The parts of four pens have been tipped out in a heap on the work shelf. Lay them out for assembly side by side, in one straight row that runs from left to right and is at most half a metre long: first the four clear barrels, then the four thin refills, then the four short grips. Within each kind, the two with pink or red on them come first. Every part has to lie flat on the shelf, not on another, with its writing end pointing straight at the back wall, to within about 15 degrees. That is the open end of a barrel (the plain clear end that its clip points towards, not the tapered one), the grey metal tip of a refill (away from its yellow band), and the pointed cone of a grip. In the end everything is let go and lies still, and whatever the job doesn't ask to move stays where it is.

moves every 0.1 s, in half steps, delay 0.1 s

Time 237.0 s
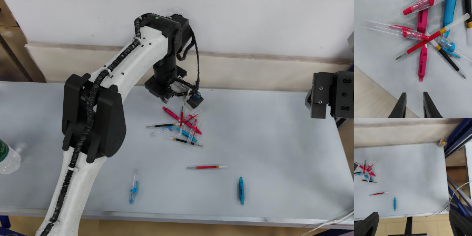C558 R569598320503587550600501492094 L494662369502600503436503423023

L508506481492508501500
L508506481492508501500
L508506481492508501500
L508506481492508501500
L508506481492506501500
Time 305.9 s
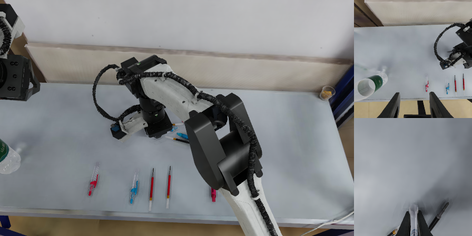C558 R486673344504600495460506591009 L430601330503588547600500493040

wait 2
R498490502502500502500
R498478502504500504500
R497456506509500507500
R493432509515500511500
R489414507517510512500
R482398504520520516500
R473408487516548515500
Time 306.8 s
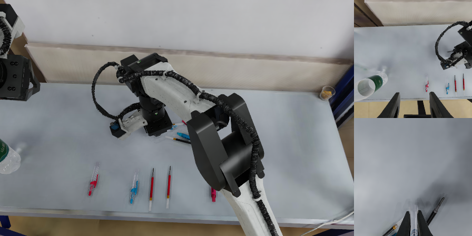C558 R485669345501600499461501592009 L430601330503588547600500493040

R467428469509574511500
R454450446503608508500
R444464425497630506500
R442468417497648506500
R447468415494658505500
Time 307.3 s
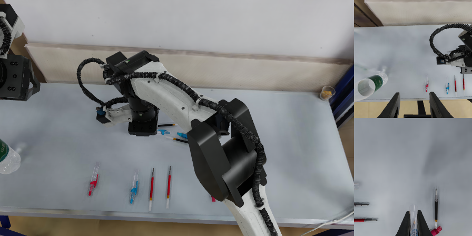C558 R477664337499600501516499599009 L430601330503588547600500493040

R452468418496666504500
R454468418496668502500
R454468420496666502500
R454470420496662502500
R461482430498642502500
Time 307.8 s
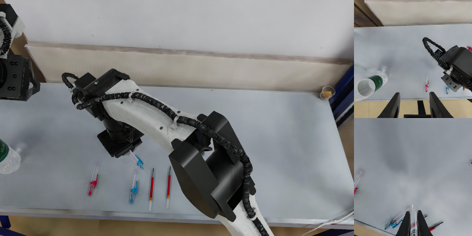C558 R468664325502600498583499556009 L430601330503588547600500493040

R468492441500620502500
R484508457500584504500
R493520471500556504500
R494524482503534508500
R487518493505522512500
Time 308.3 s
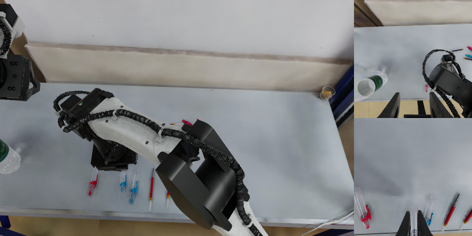C558 R466669316506600495600494504009 L430601330503588547600500493040

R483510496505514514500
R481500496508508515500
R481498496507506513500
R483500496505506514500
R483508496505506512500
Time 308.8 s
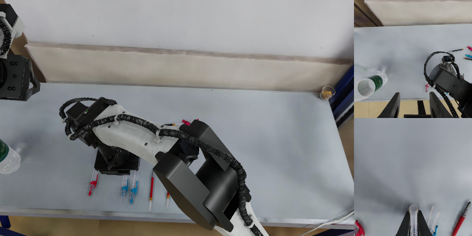C558 R467673316505600496600495499009 L430601330503588547600500493040

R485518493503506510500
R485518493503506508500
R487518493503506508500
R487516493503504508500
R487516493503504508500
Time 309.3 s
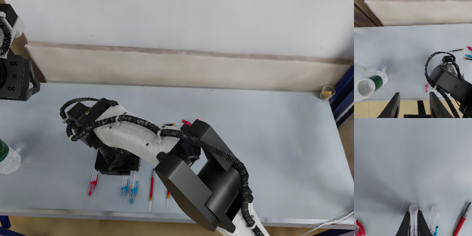C558 R467674316504600497600496499009 L430601330503588547600500493040

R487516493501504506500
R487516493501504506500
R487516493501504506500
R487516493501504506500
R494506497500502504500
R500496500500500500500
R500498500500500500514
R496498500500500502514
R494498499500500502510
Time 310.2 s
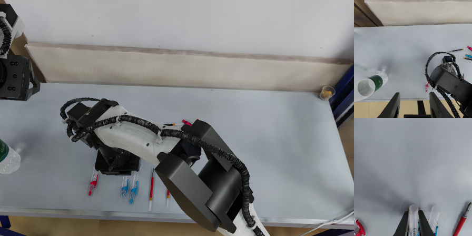C558 R467674316504600497600496499022 L430601330503588547600500493040

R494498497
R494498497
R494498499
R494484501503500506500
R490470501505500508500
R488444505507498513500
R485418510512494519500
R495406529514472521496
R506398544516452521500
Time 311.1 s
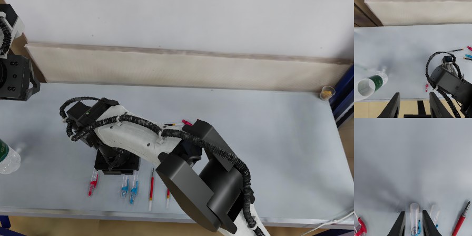C558 R466670317501600499600499502022 L430601330503588547600500493040

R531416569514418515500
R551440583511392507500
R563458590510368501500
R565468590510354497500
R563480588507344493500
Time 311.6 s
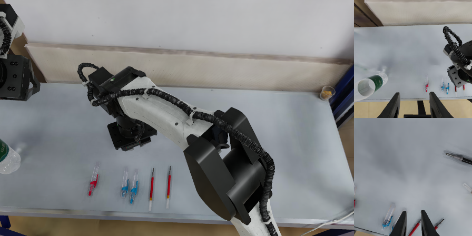C558 R475662332496600504587502549019 L430601330503588547600500493040

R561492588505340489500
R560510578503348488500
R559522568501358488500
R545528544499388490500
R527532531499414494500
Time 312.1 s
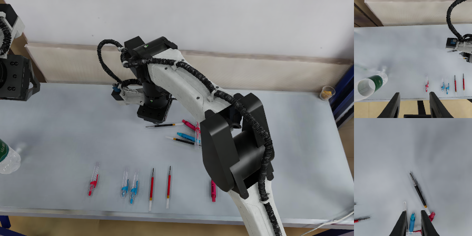C558 R489662352497600504514496599019 L430601330503588547600500493040

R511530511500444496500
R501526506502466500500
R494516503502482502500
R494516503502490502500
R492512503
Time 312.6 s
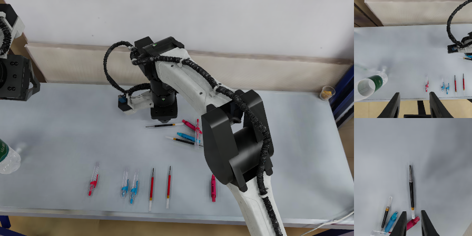C558 R491665353499600502491498600019 L430601330503588547600500493040

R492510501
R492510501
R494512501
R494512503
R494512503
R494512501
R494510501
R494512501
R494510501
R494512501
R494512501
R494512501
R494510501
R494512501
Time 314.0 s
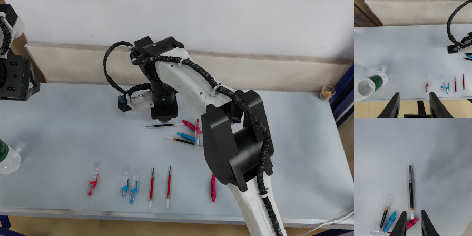C558 R491665353499600503490497599019 L430601330503588547600500493040

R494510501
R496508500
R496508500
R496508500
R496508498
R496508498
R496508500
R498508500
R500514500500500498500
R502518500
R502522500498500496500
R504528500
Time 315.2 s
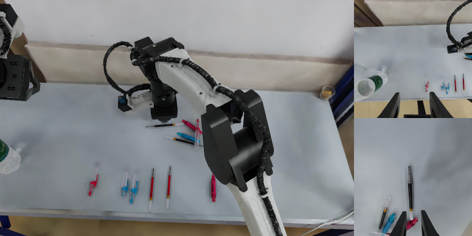C558 R491665353499600503490497599019 L430601330503588547600500493040

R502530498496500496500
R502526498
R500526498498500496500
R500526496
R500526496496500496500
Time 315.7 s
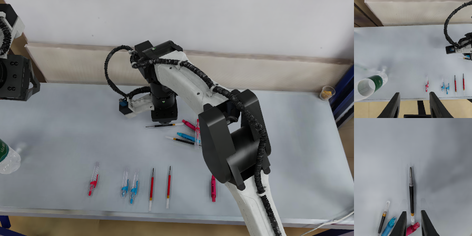C558 R491669353501600501490499599019 L430601330503588547600500493040

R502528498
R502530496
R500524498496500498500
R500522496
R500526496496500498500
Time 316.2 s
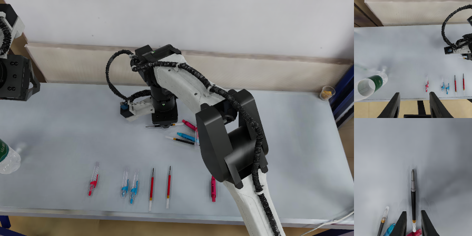C558 R492672352502600499490501599019 L430601330503588547600500493040

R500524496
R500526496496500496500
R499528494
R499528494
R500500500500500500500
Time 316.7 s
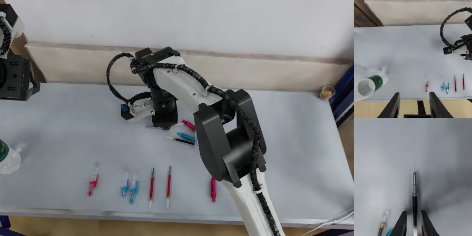C558 R492674352503600498490503599019 L430601330503588547600500493040

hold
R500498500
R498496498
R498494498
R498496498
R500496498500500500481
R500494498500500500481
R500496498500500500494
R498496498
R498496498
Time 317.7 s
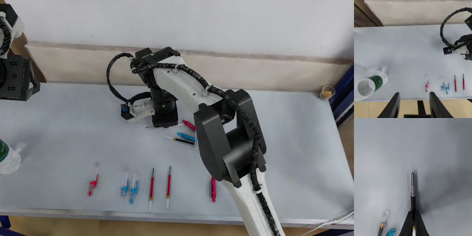C558 R492673352503600498490503599004 L430601330503588547600500493040

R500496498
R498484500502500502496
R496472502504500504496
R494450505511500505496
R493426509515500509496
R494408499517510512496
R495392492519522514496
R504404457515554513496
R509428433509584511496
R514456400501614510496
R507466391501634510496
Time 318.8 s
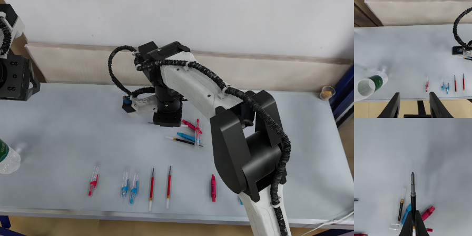C558 R496662342501600500519500598004 L430601330503588547600500493040

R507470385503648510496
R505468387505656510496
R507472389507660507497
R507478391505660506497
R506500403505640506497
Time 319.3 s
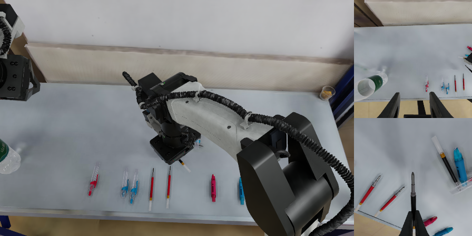C558 R501661317504600496587498550004 L430601330503588547600500493040

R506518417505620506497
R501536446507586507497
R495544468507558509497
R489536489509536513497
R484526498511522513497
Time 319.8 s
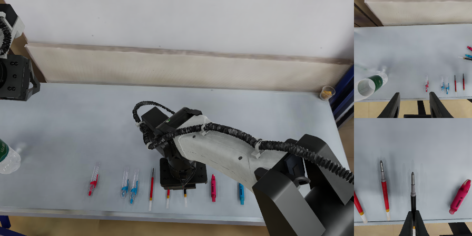C558 R506670304506600493600494503004 L430601330503588547600500493040

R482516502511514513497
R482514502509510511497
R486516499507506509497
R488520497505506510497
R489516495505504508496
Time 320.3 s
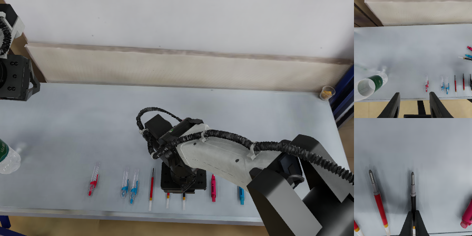C558 R505673305503600496600497499004 L430601330503588547600500493040

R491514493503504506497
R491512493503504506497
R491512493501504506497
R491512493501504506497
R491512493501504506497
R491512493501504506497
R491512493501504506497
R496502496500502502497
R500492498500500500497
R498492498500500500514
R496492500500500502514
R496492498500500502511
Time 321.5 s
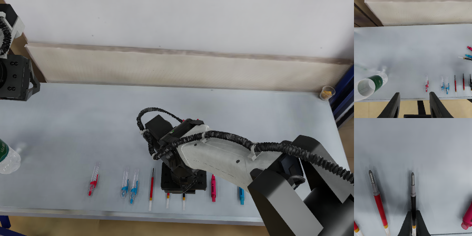C558 R505674305503600496600497499016 L430601330503588547600500493040

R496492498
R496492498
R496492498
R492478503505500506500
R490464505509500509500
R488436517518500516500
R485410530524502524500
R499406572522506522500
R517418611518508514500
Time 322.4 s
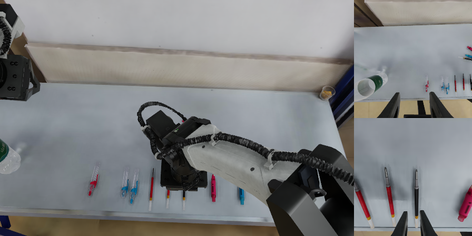C558 R503665308495600505600505499017 L430601330503588547600500493040

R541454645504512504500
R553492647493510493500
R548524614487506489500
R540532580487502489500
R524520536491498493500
